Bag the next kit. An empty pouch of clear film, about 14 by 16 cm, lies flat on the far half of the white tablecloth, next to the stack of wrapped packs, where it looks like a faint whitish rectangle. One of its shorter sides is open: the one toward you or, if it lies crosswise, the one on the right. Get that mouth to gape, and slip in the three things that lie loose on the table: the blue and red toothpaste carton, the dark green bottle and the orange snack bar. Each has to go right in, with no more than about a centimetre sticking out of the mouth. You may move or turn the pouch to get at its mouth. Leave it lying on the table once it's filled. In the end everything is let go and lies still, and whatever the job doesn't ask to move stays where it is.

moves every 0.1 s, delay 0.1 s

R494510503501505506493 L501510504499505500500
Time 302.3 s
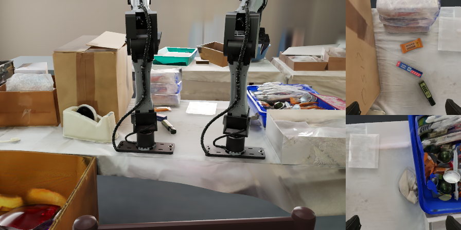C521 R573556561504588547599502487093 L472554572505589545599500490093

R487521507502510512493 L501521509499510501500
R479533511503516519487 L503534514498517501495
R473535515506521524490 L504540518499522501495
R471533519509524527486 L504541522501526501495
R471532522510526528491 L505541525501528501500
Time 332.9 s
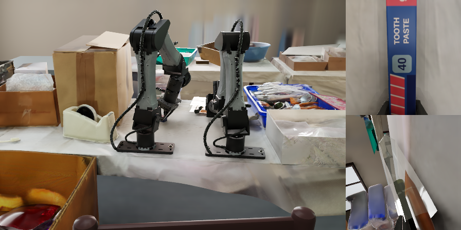C521 R540620591481532593493594466001 L490626566473595517554500584027

L501500499500500499493
L501500499500500500493
L501500499500500500493
L501500499500500500493
L500500499500500500493
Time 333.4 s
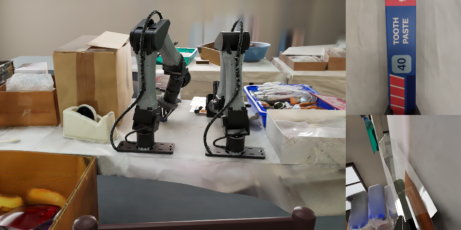C521 R540620591481532593493594466001 L490626566473595517554500584018

L500500499500500500495
L500500499500500500495
L500493499500500500506
L500486499
L500479499
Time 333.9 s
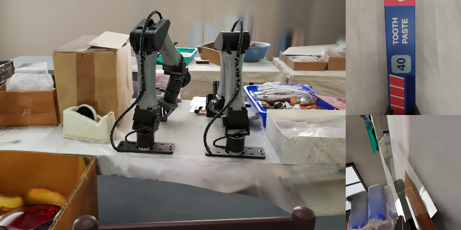C521 R540620591481532593493594466001 L490626566473595517554501584017

L501473501
L502475504
L502480505
L501487503
L501489504
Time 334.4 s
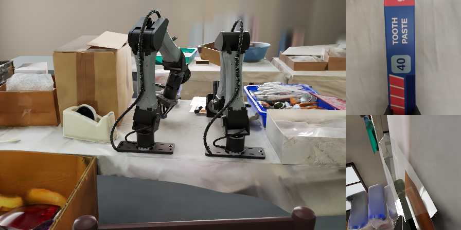C521 R540620591481532593493594466001 L489622565472595515554503584018

L502489505
L503489506503500499500
L503490506503500499500
L502494504
L500497502
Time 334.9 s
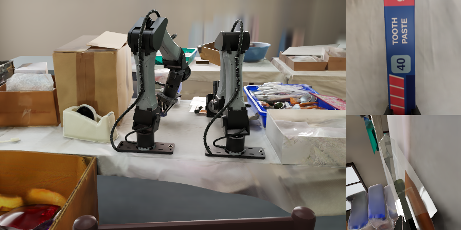C521 R540620591481532593493594466001 L490620566473595516554501584018

hold
hold
hold
hold
L504500500500509500500
L508499498500518500500
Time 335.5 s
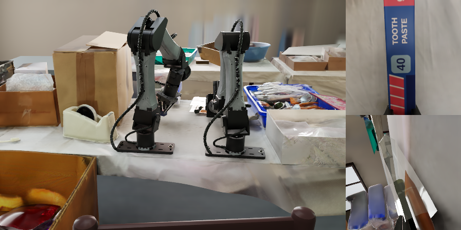C521 R540620591481532593493594466001 L490619566473595516554501584018

L512499497500528500500
L515502494500535500500
L516505493499540500500
L517506494498542500500
L519505496499543500500
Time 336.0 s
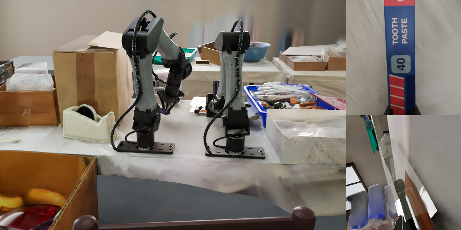C521 R540620591481532593493594466001 L493617564480595526579500561018

L521505496499543500500
L525507494499543500500
L528509493499542500500
L533512491499540500500
L536514490500538499500
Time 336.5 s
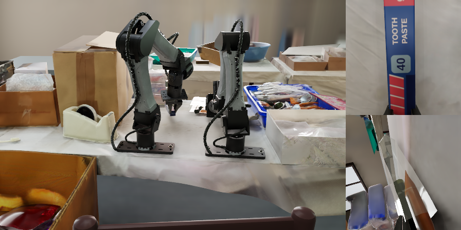C521 R540620591481532593493594466001 L500618562494595530599501516018

L538514492500534499500
L537514494500531498500
L530513505500522498500
L522514513500514499500
L516512519500507499500
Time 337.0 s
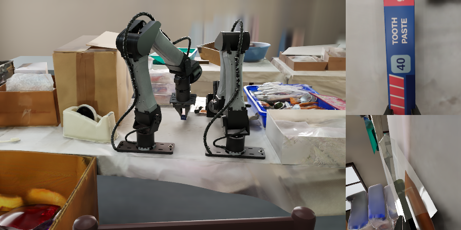C521 R540620591481532593493594466001 L512622559505596528598501479018

L516506524502504498500
L514501527503502497500
L511501527503501497500
L509502525502501497500
L509503524501502497500
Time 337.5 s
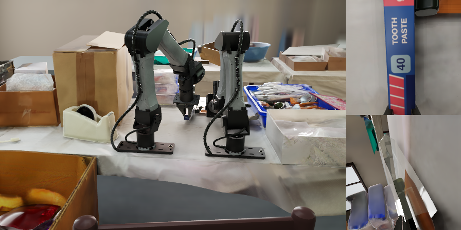C521 R540620591481532593493594466001 L515623565505596528597502476018

L508504523501502497500
L508504523
L507504518
L506504512
L505503508
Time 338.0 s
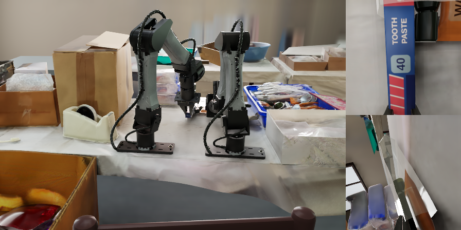C521 R540620591481532593493594466001 L517623571506596528597501475018

L505503507
L505504507
L505503507
L504503507
L503502505
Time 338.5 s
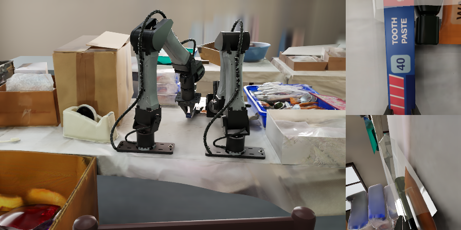C521 R540620591481532593493594466001 L517624572507596528597500474018

L502500503
hold
hold
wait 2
L501501509
L503501518499500498500
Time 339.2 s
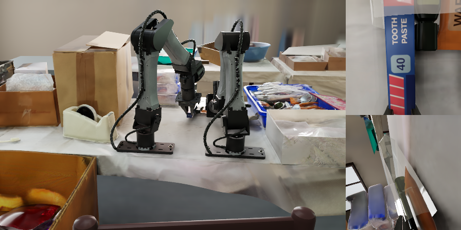C521 R540620591481532593493594466001 L518624573509595529597499474018

L504501526498500497500
L505501528498500496500
L506501527498501497500
L507501526498501497500
L506500523498501498500
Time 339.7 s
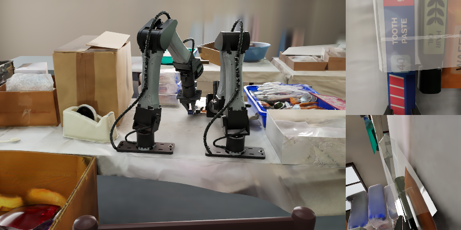C521 R540620591481532593493594466001 L520624585511595528597496475018

L505500519498501498500
L502501510498501499517
L500501502498501499517
L499502497498501500511
L498502497
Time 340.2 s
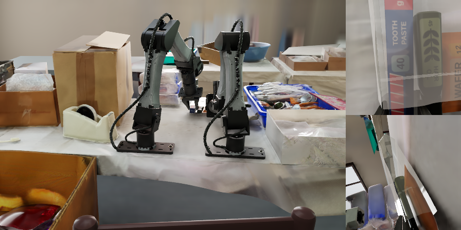C521 R540620591481532593493594466001 L522624592514595527596493475034

L498502497
L498502497
L498502497
L498502497
L499502498
L499502498
hold
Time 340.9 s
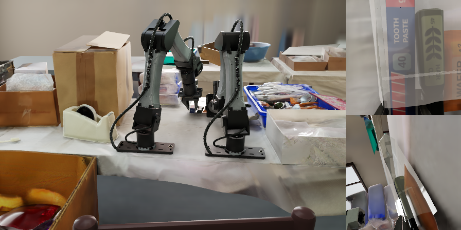C521 R540620591481532593493594466001 L522624591514595526596493474034

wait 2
L497499490
L494496481
L487489471503500500505
L484477467508501499505
R501491504492500501500 L480460470517502497511
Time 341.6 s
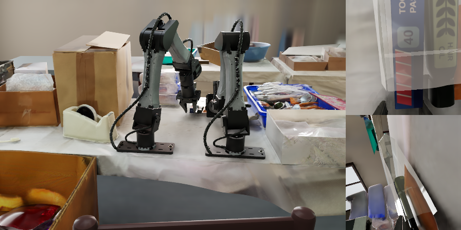C521 R540620591481532593493594466001 L518625585512596524596494475037

R502481508484500502500 L479451475524504497509
R502470513477500504500 L476450476526505497513
R503468515471500506500 L473451478527504498508
R505481511464501507500 L476460483523503499509
R505494505458501507500 L479468485520503500505
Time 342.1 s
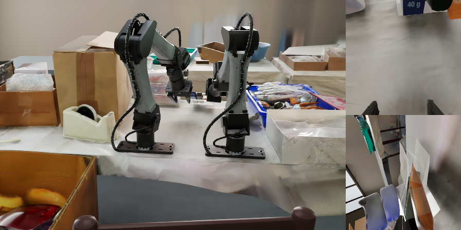C521 R540605599479543588491589454001 L509608572520586547595495468055

R505497502457501507500 L488482492512502501500
R505494503457501507500 L492494496506501502500
R505497505457501507500 L496500499503500502500
R505498504457501507500 L497502499
R505498502459502507500 L497502499
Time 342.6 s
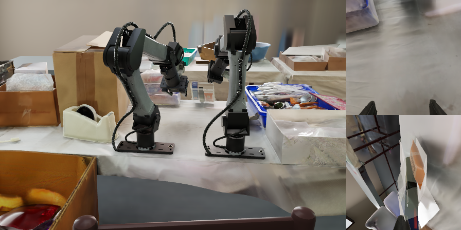C521 R542596612475573564486562423001 L506601570523579557594498465059

R506497499460502507500 L497502499
R504501488469502505500 L498501500
R503505478478502504500 L499497501
R500513463492502501500 L501495502
R499514463506502499500 L501496502
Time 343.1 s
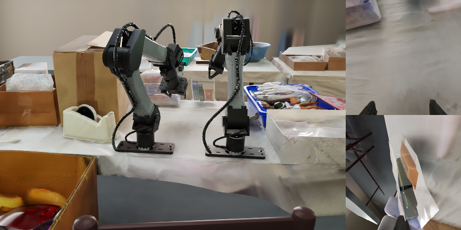C521 R543596617470587538483535408001 L505602569521580557594500466059

R498512463519502497500 L501498502
R498497478533503496500
R497491494541502495500
R497493502544503495500
R499497507544503496500
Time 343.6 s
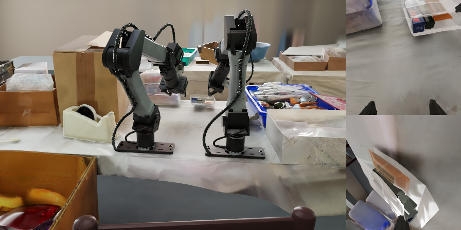C521 R541610595472582550486548413001 L505601570521578559594500466059

R500498507544504496500
R500493512543503496500
R500487515543503496500
R501489515539503496500
R502494513535503496500
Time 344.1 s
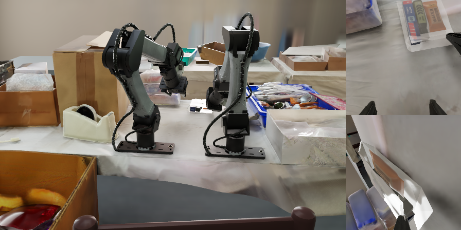C521 R539619589476557578490579439001 L505601570521578559594500466059

R504497510528504497500
R505500506522504497500
R506499504513504498500
R506498503507504498500
R506498502503504499500
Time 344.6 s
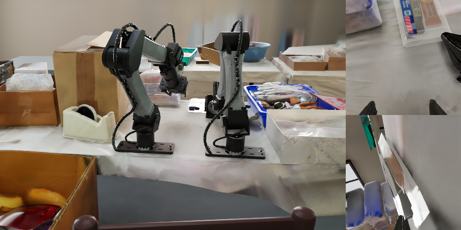C521 R538621591477533592493593465001 L505601570521578558594500466059

R506498502502504499500
R506499502501504499500
R506499502501504499500
R506499502501503499500
R504499502
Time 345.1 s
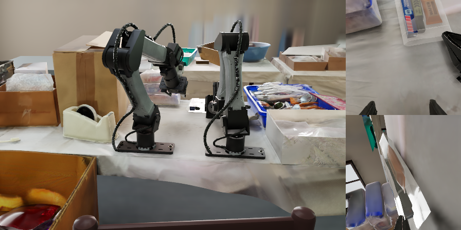C521 R539621591479532592493594466001 L505601570521578558594500466059

R502499501
hold
hold
hold
hold
